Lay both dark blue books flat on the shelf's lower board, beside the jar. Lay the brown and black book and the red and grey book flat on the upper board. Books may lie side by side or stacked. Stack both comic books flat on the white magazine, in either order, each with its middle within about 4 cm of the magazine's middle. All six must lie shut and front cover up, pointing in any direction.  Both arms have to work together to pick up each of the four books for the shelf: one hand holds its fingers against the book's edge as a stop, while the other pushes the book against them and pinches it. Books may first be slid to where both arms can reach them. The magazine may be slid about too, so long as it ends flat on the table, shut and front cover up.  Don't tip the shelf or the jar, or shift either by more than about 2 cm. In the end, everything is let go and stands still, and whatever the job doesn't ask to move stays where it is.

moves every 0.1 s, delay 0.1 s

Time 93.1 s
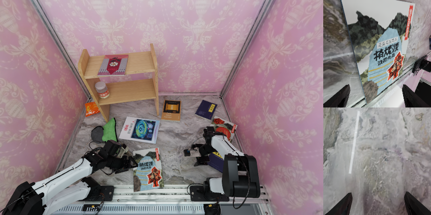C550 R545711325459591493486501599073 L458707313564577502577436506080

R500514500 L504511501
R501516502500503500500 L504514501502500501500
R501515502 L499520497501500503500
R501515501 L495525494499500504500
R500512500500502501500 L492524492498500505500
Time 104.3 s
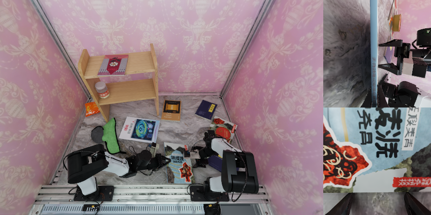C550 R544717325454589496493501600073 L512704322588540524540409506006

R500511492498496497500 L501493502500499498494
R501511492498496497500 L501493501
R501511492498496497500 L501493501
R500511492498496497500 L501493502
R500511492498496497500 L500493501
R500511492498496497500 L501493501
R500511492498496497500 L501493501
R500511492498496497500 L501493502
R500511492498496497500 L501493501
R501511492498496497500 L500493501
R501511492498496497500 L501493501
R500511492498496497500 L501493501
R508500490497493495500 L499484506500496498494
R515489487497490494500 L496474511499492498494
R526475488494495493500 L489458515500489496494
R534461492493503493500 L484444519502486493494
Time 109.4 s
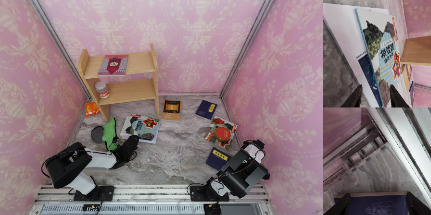C550 R612713307518597484443498418077 L455709362509552585536419546043

R511490502499499494500 L494502499501498503500
R511490501499499494500 L495502499501498503500
R511490501499499494500 L495502499501498503500
R511490501499499494500 L495502499501498503500
R511490501499499494500 L495502499501498503500
R511490500499500494500 L495502499501498503500
R511490500499500494500 L495502499501498503500
R511490501499499494500 L495502499501498503500
R511490501499499494500 L495502499501498503500
R511490501499499494500 L495501499501498503500
R511490500499500494500 L496501499
R511490500499500494500 L498501499
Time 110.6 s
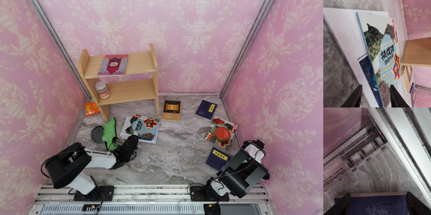C550 R612713307518597484443498418077 L453709362507552585537419547043

R511490500499500494500 L499501498
R511490501499499494500 L499501498
R511490501499499494500
R509491501499500495500
R508493500499500496500
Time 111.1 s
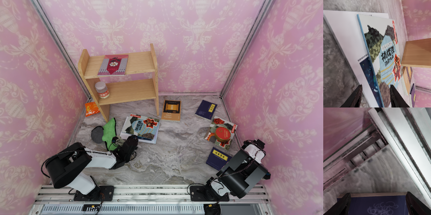C550 R613712307520597484443498418077 L453709362506552585537420547043

R507493500499500497500
R506494500499499497500
R506494500499499497500
R505495500499499497500
R506495500499500497500
R506495500499500497500
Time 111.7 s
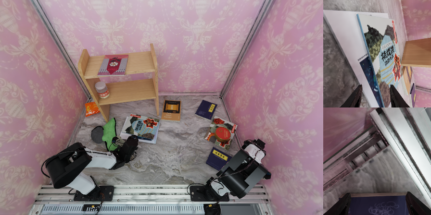C550 R613712307521597484443499418077 L453709361506552585537420546043

R505495500499500497500
R506495500499500497500
R506495500499500497500
R505495500499500497500
R506495500499500497500
R505495500499500497500
R510498501496499491500
R515501503492498484500
R512508504494497486500
R507516503497499491500
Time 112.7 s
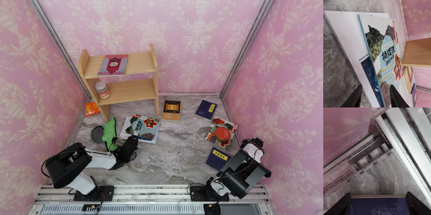C550 R615712309529594482446500416077 L453709361506552585538420546043

R503521498498501497500
R501522498
R498519496497501500500
R495515495497501501500
R485513494497501505500
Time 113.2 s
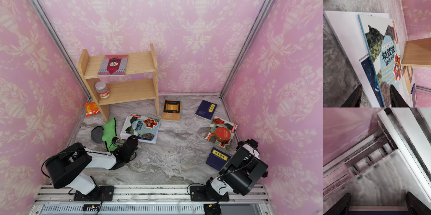C550 R615717308530593480445500416077 L453709361506552585538420546043

R478512494497501507500
R471513499499500509500
R464514504500498512500
R461514507501495513500
R459514508501494514500
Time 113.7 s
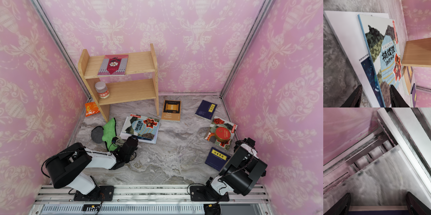C550 R613717310532593480446501416077 L453709361506552585538420546043

R456514509501493514500
R453514511500492514500
R450513512500491514500
R449513511500491515500
R449513510500490515500
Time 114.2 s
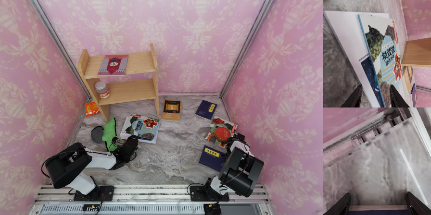C550 R604718317532594485457501410077 L453709361506552585538420546043

R449512510500490515500
R450510512501490514500
R452508514501491513500
R453507513501491513500 L501497500
R454507513500491512500 L502495501
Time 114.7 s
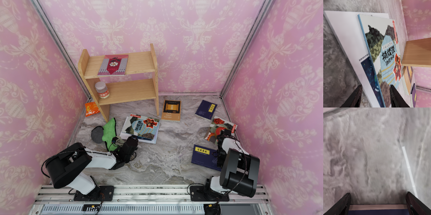C550 R592718325530595492471501404077 L453709361506552585538420546043

R454508511499491512500 L501492498499499501500
R455509509498491511500 L498491495498499502500
R456508506498491511500 L504485491497503502500
R455508505497491511500 L509481490496507502500
R454508503497491511500 L521483488494513501500
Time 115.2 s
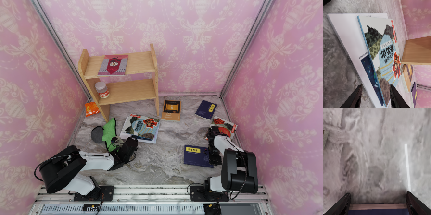C550 R579718330527596497486500401077 L454705359507553584540421546043

R454507503497491511500 L530489486492518501500
R455507500497491511500 L543503479487527503500
R455507499497491511500 L551513472483533505500
R458507498496491510500 L565511464480543504506
R460506498496491509500 L576508457478550503506
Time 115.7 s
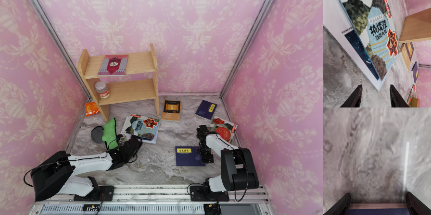C550 R566718333523597501501500400077 L468703352530563572555427541045

R464506498496493508500 L581504451478554500506
R468506497496493508500 L582502445478556498500
R475506496496495507500 L575501444480553496500
R480505495496495507500 L569499445482550495500
R488502496497496506500 L558497456486541495500
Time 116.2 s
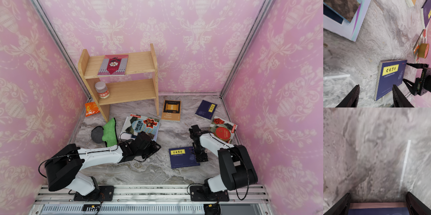C550 R558718334519598502509500400077 L498703336563573527572432516051

R494499498498496505500 L550496466489534494500
R496496498498494509500 L533506477492523495500
R497493499498493513500 L520518484495514497500
R501491500498495518500 L509525489496508499500
R503490501498496521500 L505525493497504499500
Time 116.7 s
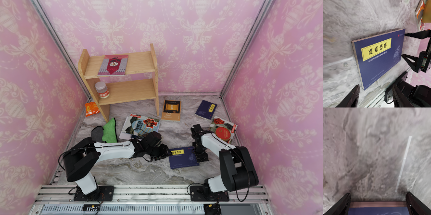C550 R558717334509600501511500401077 L510707328569572503572431502051

R504492502499498514500 L502518494497503499500
R502494502500499506500 L501511495497502499500
R498498499 L504500501498501498500
R498502497499499499500 L504495505498499498500
R498501498 L504496505
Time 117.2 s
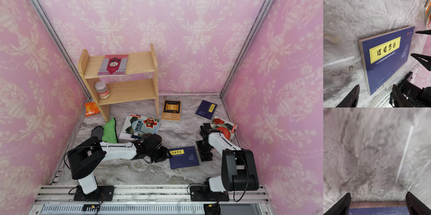C550 R561716334499600500509500400077 L510711328569573502573431503051

R498501498 L504496504
R499501498 L505496502
R499501498 L505496502
R499501498 L505496502
R500501498 L505496503
R500501498 L505496503
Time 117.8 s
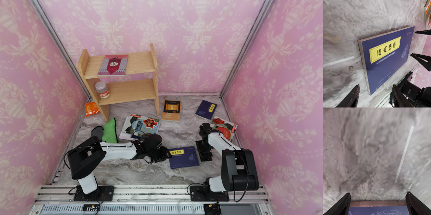C550 R560716334499600500510500401077 L510710328569573502573431503051

R500501498 L504497502
R500501498 L503498501
R501501498 L503499501
R501501498 L503499501
R501501498 L503498501
R501501498 L503498501
R501501498 L503498501
R500501498 L503499501
R500501498 L502499501
R500501498 L502499501
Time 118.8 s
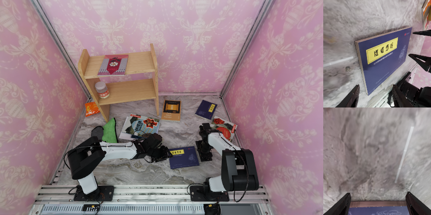C550 R560716334500600500510500401077 L511709328569572502572430503051

R501501498
R501501498
R496501499499498507500 L499505501498501500500
R491500499498495514500 L496509501498502499500
R491501500498495522500 L495514501
R492501500498495527500 L495517500
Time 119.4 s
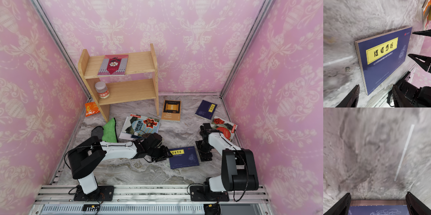C550 R560717334492600499511499401077 L510710329570571501571430504051

R494500502498497526500 L492523496499501502500
R494498504500497524500 L489527495498501504500
R495498505501497519500 L488526494498501505500
R496499505501498516500 L487525494497501506500
R497500505501499512500 L490522495498500506500
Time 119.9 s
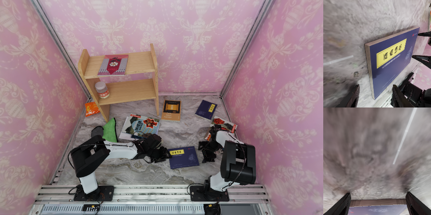C550 R560718333468595495510498401077 L510714328570572500572430504051

R499501504500500510500 L494518495498499506500
R499501504501500506500 L497518495498499507500
R500500505501500504500 L500518496498498507500
R500500505 L503518496498498506500
R501500505 L503518495498499506500
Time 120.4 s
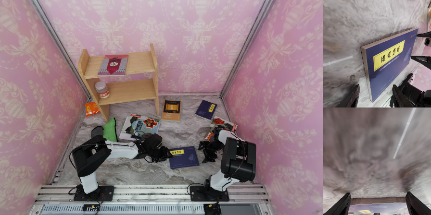C550 R560718333463593495509498400077 L512714329570571501571430504051

R500500505 L505517495497499506500
R500500505 L506517496497499506500
R500500505 L507517495498499506500
R500500504 L507517495498500506500
R500500504 L507517495498500505500
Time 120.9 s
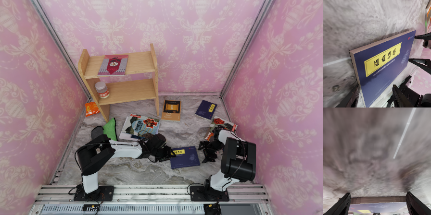C550 R560718333462593495510498400077 L517714330570571501571430504051

R500500504 L507517495498500505500
R500502504 L505517495498500505500
R499503503 L503517494498500505500
R498506500 L504515495499500504500
R497508496500500502500 L505513495500501502500
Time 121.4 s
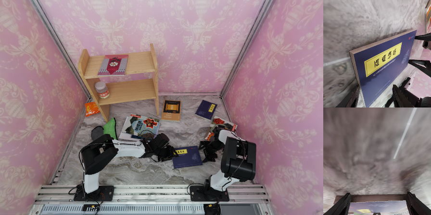C550 R561718334463593495509499400077 L520714330569572501572431505051

R496509496 L507511495
R496511496 L509509495501501500500
R496511495499500503500 L510507496501501499500
R495511495499500503500 L512505497502502498500
R495511494499500503500 L512505496502502498500
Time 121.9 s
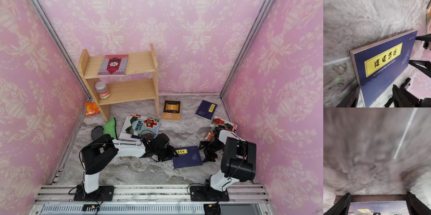C550 R561718334462592496509499400077 L520714330569573501573431506051

R495511495 L512505497502502498500
R495511495 L511505497502502498500
R495511495499500503500 L511505497502502498500
R495511495499500503500 L511505497502502498500
R495511495499500503500 L511505497502502498500
R495511495499500503500 L511505497502502498500
R495511494 L511505497502502498500
R495511495 L511505497502502498500
R495511495 L511505497502502498500
R495511495 L511505497502502498500
R495511495 L511505497502502498500
R495511495 L511505497502502498500
R495511495 L518489500504503493500
R495511495 L525472503507504488500
R495511495 L534467503508505485500
R495511495499500503500 L541462504510505482500
R495511495 L547455504511506479500
R495511495 L551446505512506476500
R495511495 L554436506515507473500
R494511494499498502500 L556425507517508471500
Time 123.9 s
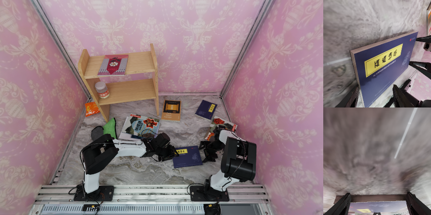C550 R561718334462592496508499400077 L520714331568574502574432506052

R494511494499498502500 L557419507521508470500
R494511494499498502500 L559413508524507470500
R494511494499498503500 L558412507529507471500
R493511494499498503500 L557411506533507471500
R493511494499498503500 L557407504538507470500
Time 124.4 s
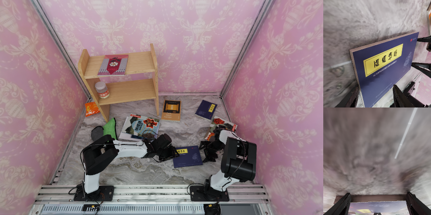C550 R561718334462593497507499400077 L521714331564576508577436499052

R493511494499497503500 L558402503541507469500
R492511494499497503500 L557401499545507469500
R492511494499497503500 L557400495547508468500
R492511494499497503500 L556405490544510468500
R492511494499497503500 L555411486540512468500
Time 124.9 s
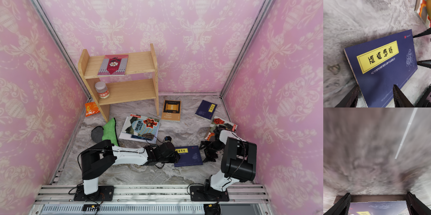C550 R562718334463593497507499400077 L521712330559574532581448473052

R492511494499497503500 L557416485531513468500
R492511494499497503500 L559421484523513469500
R492511494499497503500 L556425486514506469500
R492511494499497503500 L554431488507499469500
R492511494499497503500 L553434490504491469500
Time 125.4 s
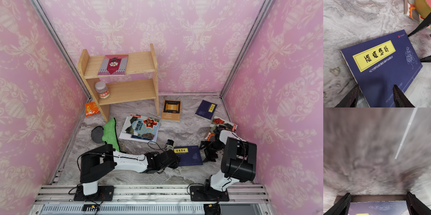C550 R562718334463593497507499400077 L521711329556569546582458462052

R492511494499497503500 L553438491503484469500
R492511494499497503500 L553445491502480470500
R491511494499497503500 L553453490502477471500
R491511494499497504500 L556455488501480469500
R491511494499497504500 L559455485501484467500
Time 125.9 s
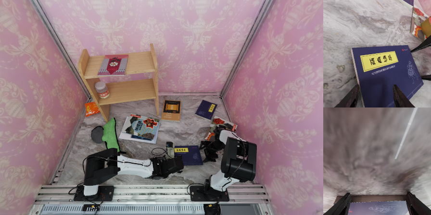C550 R562718334463593497507499400077 L522709330539563567591461484052

R491511494499497504500 L562450482501494464500
R491511494499497504500 L565444478501503461500
R491511494499497504500 L566440478499512457500
R491511494499497504500 L567436479497519453500
R490511493499497504500 L562434479496522448500
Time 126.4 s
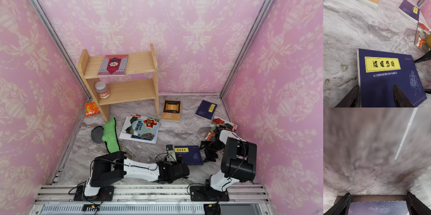C550 R562718334464593497507499400077 L522709331533557575591459491052

R490511493498497504500 L556427478495525444500
R490511493498497504500 L549423480493523442500
R490511493499497504500 L542422483492520441500
R490511493498497504500 L538429484491517445500
R490511493499497504500 L533436486490515449500
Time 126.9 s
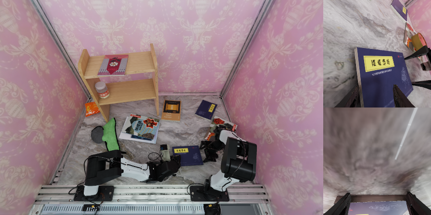C550 R562718334464593497507499400077 L521710330556550566574434488052

R490511493499497504500 L533442486485516453500
R490511493498497504500 L532446486481517455500
R490511493498497504500 L530451488477520457500
R490511493499497504500 L529454490475521459500
R490511493498497504500 L527453492480521463500
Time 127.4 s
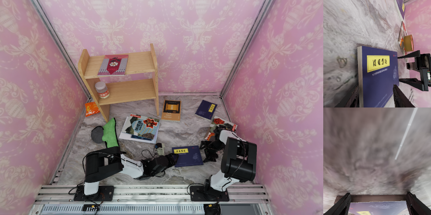C550 R562718334464593497507499400077 L521712331573548549553415504052

R490511493498497504500 L523456494486520469500
R490511493499497504500 L511474494493517482500
R490511493499497504500 L503488495498515491500
R490511493498497504500 L504486498501512494480
R490511493499497504500 L505484500503511496480
